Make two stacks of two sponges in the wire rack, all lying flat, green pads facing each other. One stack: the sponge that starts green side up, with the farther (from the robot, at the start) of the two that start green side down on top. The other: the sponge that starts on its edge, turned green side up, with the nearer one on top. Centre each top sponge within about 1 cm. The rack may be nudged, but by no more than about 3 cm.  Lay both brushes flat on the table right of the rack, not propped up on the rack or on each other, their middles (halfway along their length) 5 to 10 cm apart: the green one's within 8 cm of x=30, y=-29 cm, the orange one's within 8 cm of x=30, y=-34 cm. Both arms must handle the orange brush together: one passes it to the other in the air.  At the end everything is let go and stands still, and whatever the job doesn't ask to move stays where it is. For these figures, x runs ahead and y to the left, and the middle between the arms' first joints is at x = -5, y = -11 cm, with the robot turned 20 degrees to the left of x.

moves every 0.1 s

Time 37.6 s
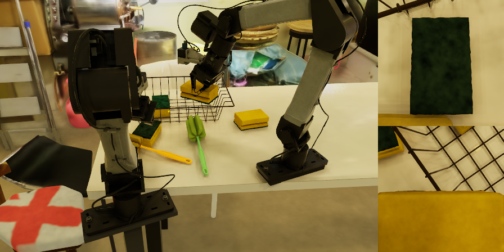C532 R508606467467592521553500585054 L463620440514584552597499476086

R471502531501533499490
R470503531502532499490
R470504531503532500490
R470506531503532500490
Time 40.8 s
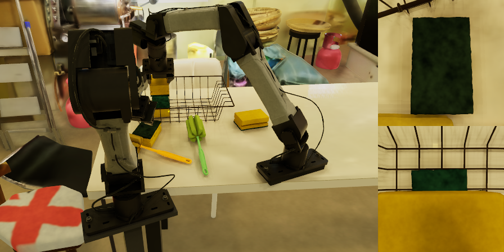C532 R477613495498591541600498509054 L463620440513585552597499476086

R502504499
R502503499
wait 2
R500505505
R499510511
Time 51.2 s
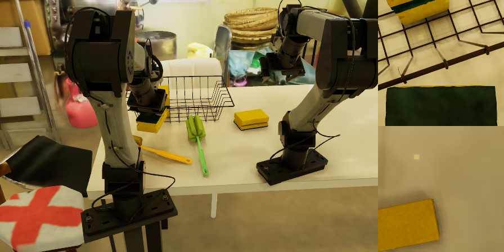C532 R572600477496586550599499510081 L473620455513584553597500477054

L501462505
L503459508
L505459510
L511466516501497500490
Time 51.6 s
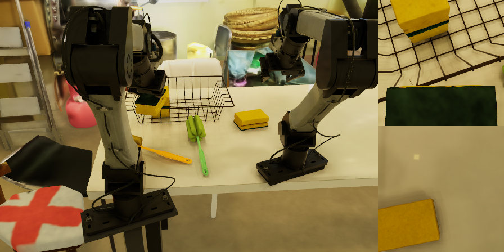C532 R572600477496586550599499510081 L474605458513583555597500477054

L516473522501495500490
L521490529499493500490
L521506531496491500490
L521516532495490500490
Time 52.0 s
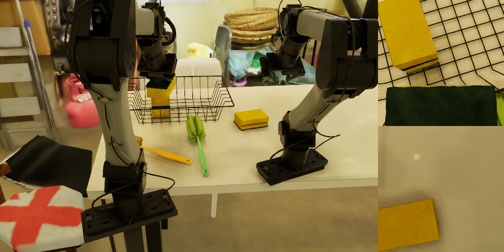C532 R572600477496586550599499510081 L481598467511582557598500480054

L521518533496490500490
L521518534497490500490
L521519535498490500490
L521521535498489501490
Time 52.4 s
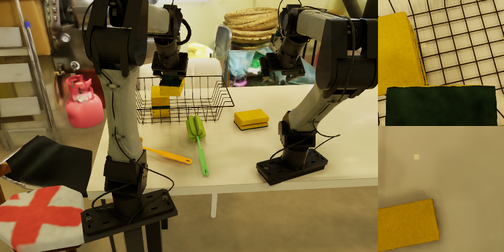C532 R572600477496586550599499510081 L489602478507583555599500488054

L521523534498489501490
L521525533498490501490
L520526533498490500490
L520528533498490500490
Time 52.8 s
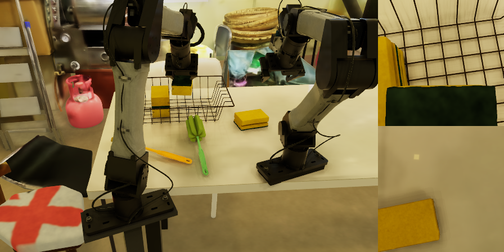C532 R572600477496586550599499510081 L496607490503583555600499496054

L520529532498491501490
L520533529498491501490
L519536527497491501490
L517542524497492501490
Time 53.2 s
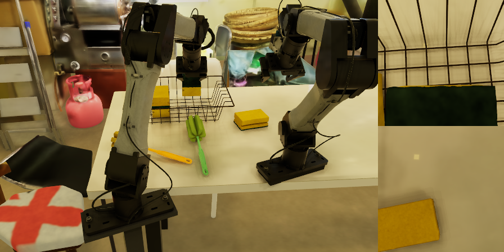C532 R572600477496586550599499510081 L503612499500583556600499502054

L514544520497493502490
L509537512497495502490
L507534508498496502490
L505531506499497501490
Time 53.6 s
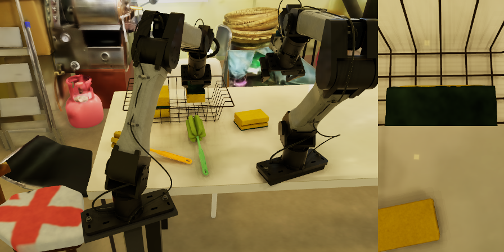C532 R572600477496586550599499510081 L506622504497584554600499507054

L505532505499497501490
L504534502497498502490
L503531499497498502490
L502530498497499502490
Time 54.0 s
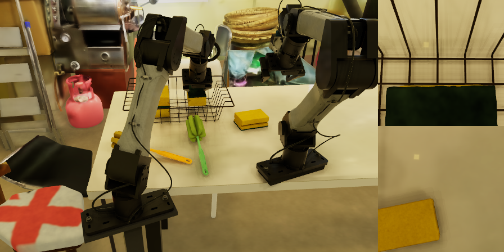C532 R572600477496586550599499510081 L507626506497583555600498509054

L502528498497499502490
L501532495496499503490
L500535494496499503490
L500535493495500503490
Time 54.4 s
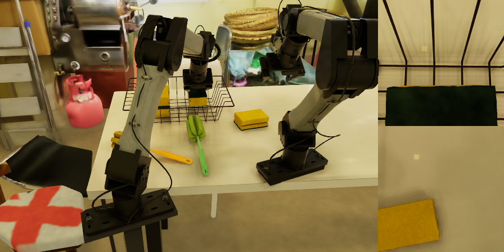C532 R572600477496586550599499510081 L508627508497582557600497509054

L499537491494500503490
L499536490494500503490
L499534490494500503490
L499532490494500503490
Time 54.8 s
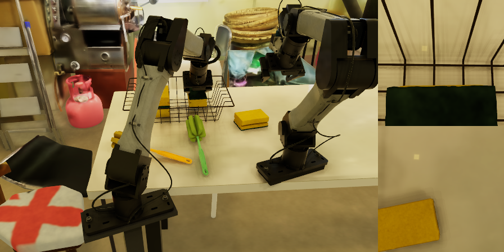C532 R572600477496586550599499510081 L508628508497582557600497509054

L499530491495500503490
L499530491495500503490
L499530490494500504490
L499525491495500503490
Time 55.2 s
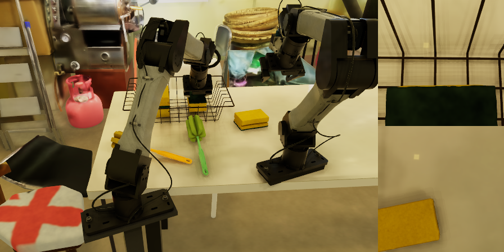C532 R572600477496586550599499510081 L507633506496584554600499509054

L500515494497500502490
L500504498
hold
L500498501
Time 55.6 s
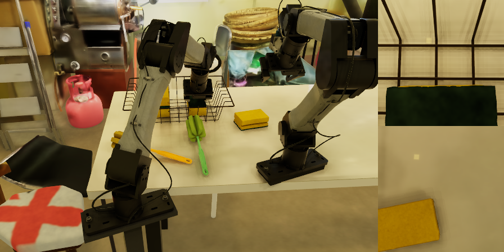C532 R572600477496586550599499510081 L507636505495585553600501509054

hold
hold
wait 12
R497501500499505500507 L500499501500500500533
R493502500498510500507 L500499501500500500533
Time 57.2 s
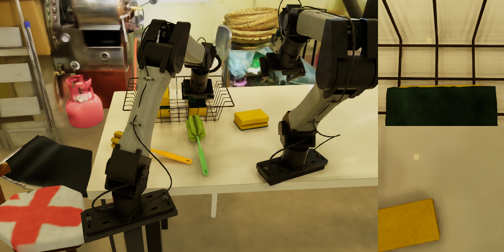C532 R571601477496587550600499509085 L507636505494585553600501509075

R488502499497517500500 L500499501500500500520
R486502499496524500500
R487499501497529500500 L501486502503500499500
R489493505499533500500 L501473504505500498500
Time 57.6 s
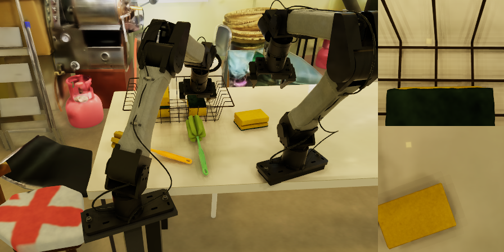C532 R565605473505591540600497493087 L507635505495585553600501509085

R489489507501534500500 L502459505508500497500
R489489508502533501500 L502444506511500496500
R492490509504527501500 L502443506511500495500
R490490508505526502500 L494443498507496495500
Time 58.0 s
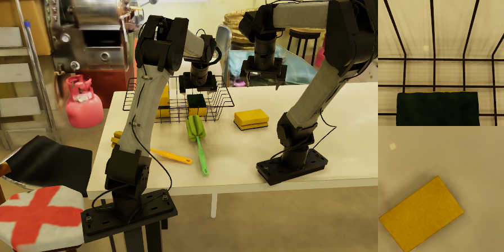C532 R562605473517593533594495466087 L508627506496582557600498510085

R487491506503527502500 L486451490502493495500
R483492506502529502500 L477458483499489494494
R481494507503531503500 L472460481499486492494
R480495507503531504500 L466463479499483491500
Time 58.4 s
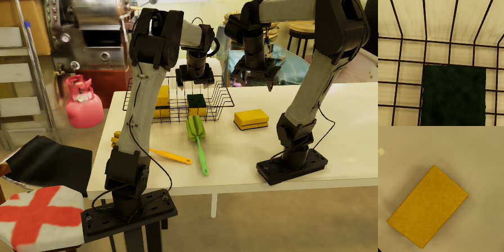C532 R557605472524594523582493444087 L503619500494585552598496518081

R480495506504531504500 L461470476498481491500
R480496506504531504500 L462479470496481491500
R479498505503531505500 L464485467494482491500
R479500504503531506500 L467485466494482491500
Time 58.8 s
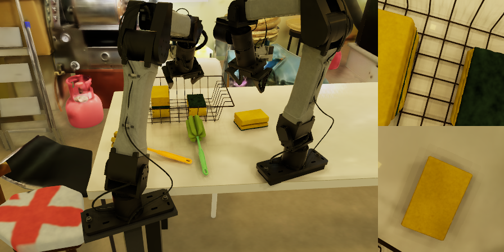C532 R552606472528595514562493422087 L493613491490589544593493536081

R478502503502530506500 L468484466495482491500
R479507502502529507500 L469484465495481491500
R481512503502529507500 L470485463495481492500
R488520503502521505500 L471486462495481492500
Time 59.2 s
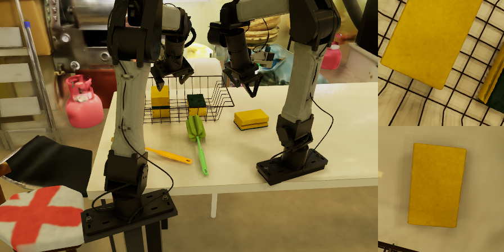C532 R548609471526596505538495408087 L485610480488593535584491553081

R495526505502513503500 L472487461495481492500
R499521501501506501500 L474487460495481493500
R502513497498503499500 L475488460495481493500
R501506499 L477489459495480493500
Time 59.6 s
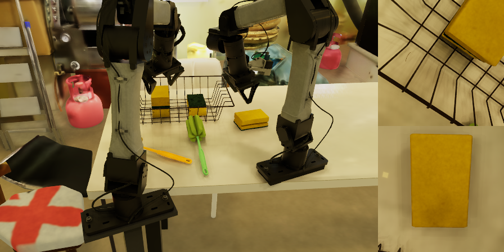C532 R546614472524597505532497405087 L478606468487596525573492568081

R501504501 L477491458495480493500
R501504501 L479491457495480494500
R501504501 L480492457495480494500
R501503501 L482492457495479494500
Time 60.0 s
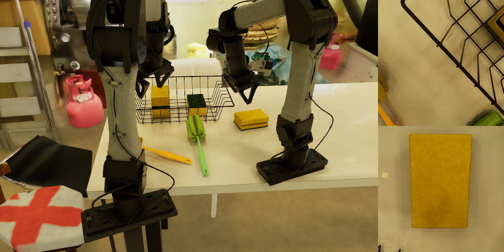C532 R546614472524597505531497405087 L472603455487598516558495581081

R501502500 L483493456494479494500
L484495455494479495500
L486497456495480495500
L490499468497485496500
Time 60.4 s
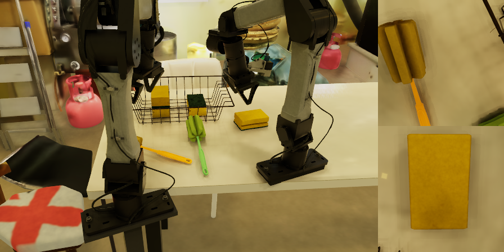C532 R547615472524597504530496405087 L468601443488599507542499591081

L491506474497487496500
L492513477497489496500
L492516476496490497500
L494511480498492497500
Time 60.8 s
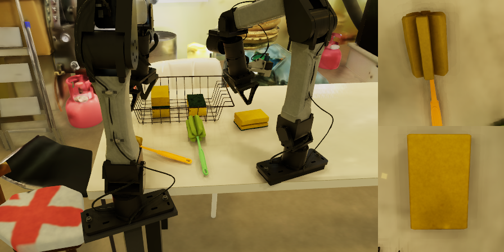C532 R547615472525597504530496405087 L466604436489599501533503594081

L496510488500494498500
L496510492501496498500
L497511493500497498500
L496511493500497498500
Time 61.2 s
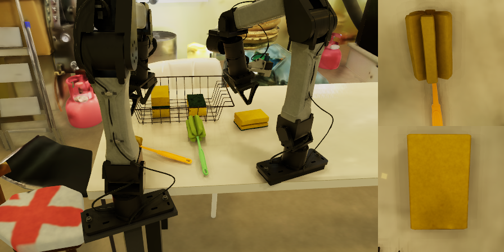C532 R547615472525597504530496405087 L466607436490599501531502595081

L496510493
L496511493
L497510493
L497507493
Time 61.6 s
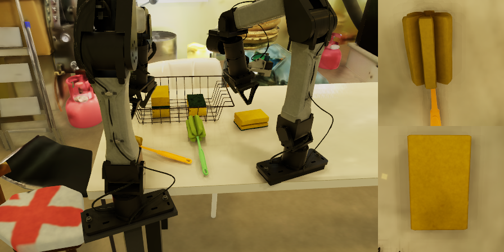C532 R547615472525597504530496405087 L466609436490599501530502595081

L497505492
L497503493
L497503493
L497502493
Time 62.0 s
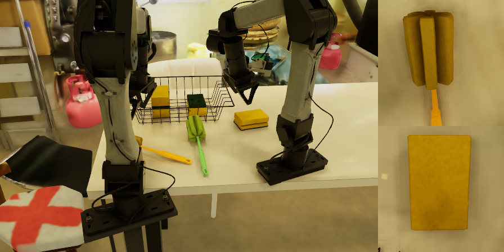C532 R547615472525597504530496405087 L465610435490600501530502595081

L497502493
L499501495
L500500497
hold
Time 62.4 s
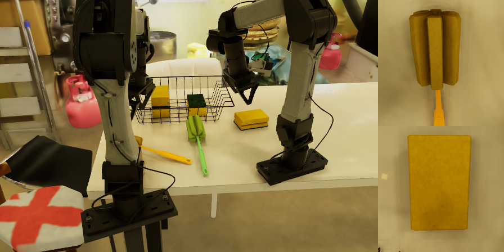C532 R547615472525597504530496405087 L465610434491600501529502596081

hold
hold
hold
R505505502
R511510504
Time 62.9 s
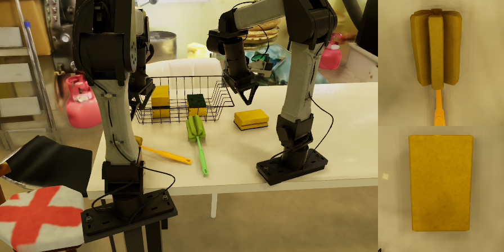C532 R547616472525597505530497404087 L465610434491600501529502596081

R518518506
R522523507500499499500
R522527505
R520528504498497499500
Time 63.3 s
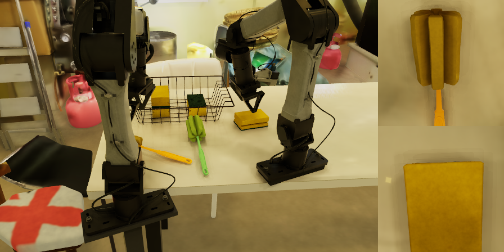C532 R554625475524597505527499404087 L465610434491600501529502596081

R517530503498497499500
R515532503498497499500
R513529500498497499500
R511524499498497499500
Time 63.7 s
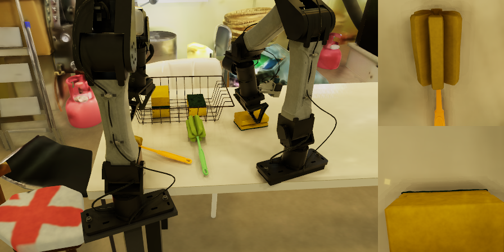C532 R558636476524597505526498404087 L465610434491600501529502596081

R506513499498497499494
R503505500498497499494
R501500501499497500490
R501499502500498500493
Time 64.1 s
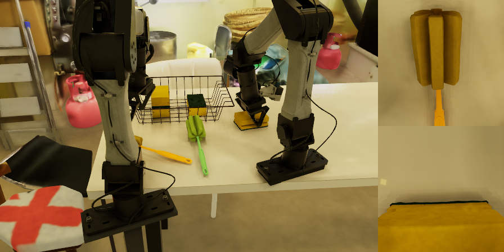C532 R559638476525597504528497404077 L465610434491600501529502596081

R501499502500498500490
R500499501500498500492
R500499501500499500470
R500499501500499500473
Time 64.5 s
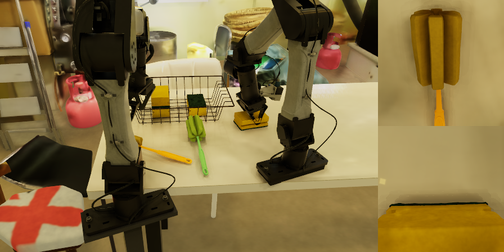C532 R559638476525597504529496404055 L465610434491600501529502596081

R500499501501499500487
R500500501501500500488
R500500501500500500488
R500500500500500500488
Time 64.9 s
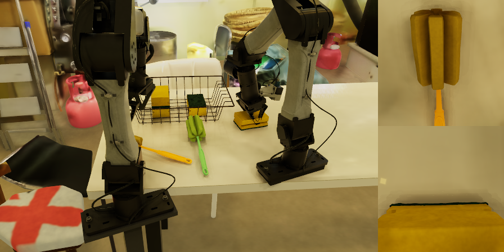C532 R559638476525597504529497404054 L465610434491600501529502596081

R501485506502500501490
R502471512504500502490
R503459516505500502490
R500450520508500503490
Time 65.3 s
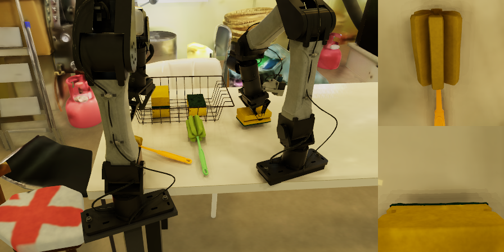C532 R561632477526597502528495404054 L465610434491600501529502596081

R498462516507499503490
R497477512506499502490
R497487508504499502490
R498489507504500502490
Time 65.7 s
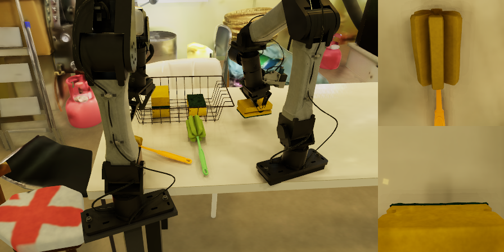C532 R562628478525597505529497404054 L465610434491600501529502596081

R497489507504500502490
R497489507504500502490
R497489506504500502490
R498492504503500501490
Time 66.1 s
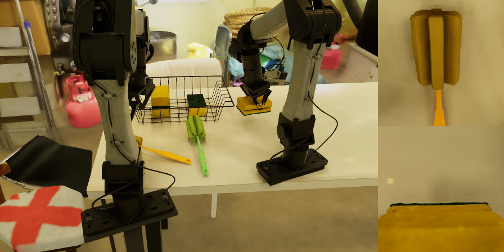C532 R561625480524597508529500404054 L465610434491600501529502596081

R499496502
hold
hold
hold
R499492500
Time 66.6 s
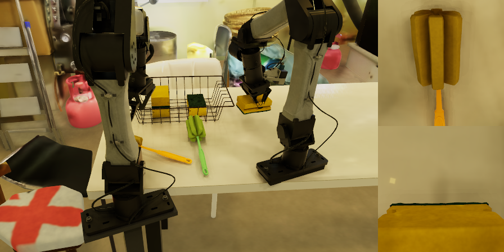C532 R561625480523597508529501404054 L465610434491600501529502596081

R499483500
R498472502
R497464504502499501490
R495461509502497501490
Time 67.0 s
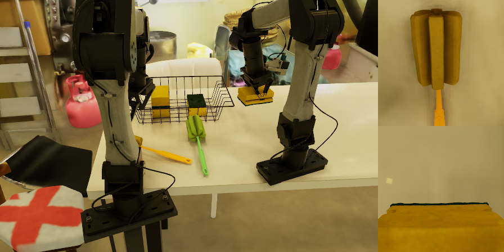C532 R561615480524597506529499404054 L465610434491600501529502596081

R493461512502494501490
R488470520501488501490
R483479526500483500490
R478496530498478499490
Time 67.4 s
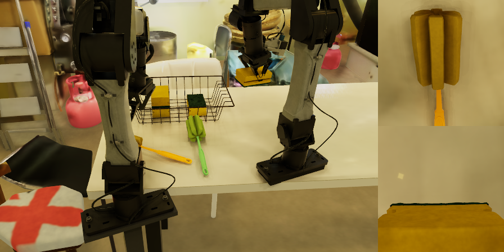C532 R558602488521597514538505408054 L465610434491600501529502596081

R476511530495475498490
R473517526494472497490
R469517525495470498490
R466516521496470499490
